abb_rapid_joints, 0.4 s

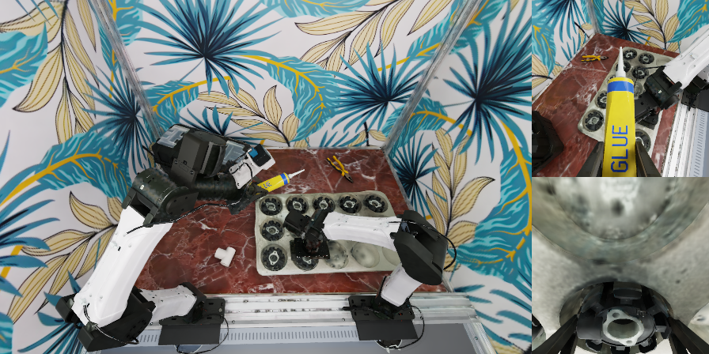R joints 54 97 58 -52 1 53, 163 -81 33, -2 -2 -100, 2 -100 2, 82. L joints -36 70 104 -71 21 20, 196 85 416, 38 -73 -57, -91 -42 -6, 28. Camera -123 87 862, 62 -2 -79, -2 -100 2
T_ROB_R: MoveAbsJ [54.1,97.3,58.4,-52.3,0.9,53.1], vmax, fine, tool0;
T_ROB_R: g_MoveTo 82.4;
T_ROB_L: MoveAbsJ [-36.5,69.8,104.2,-71.1,21.2,20.2], vmax, fine, tool0;
T_ROB_L: g_MoveTo 27.9;

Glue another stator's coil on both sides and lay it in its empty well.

T_ROB_R: MoveAbsJ [54.0,98.4,57.7,-48.8,0.9,52.9], vmax, fine, tool0;
T_ROB_R: g_MoveTo 92.0;
T_ROB_L: g_MoveTo 25.2;
